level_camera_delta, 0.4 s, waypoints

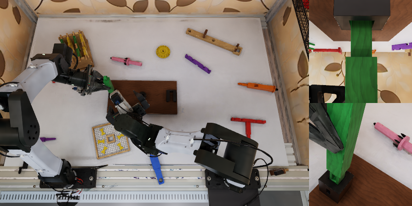R -119 750 269, -40 39 83, 84 -19 50, 103. L -178 733 325, 85 52 -1, 1 0 100, 20. Camera 856, 0 94 33, 100 0 0

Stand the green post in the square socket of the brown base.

R500500500 L499515500501500500480
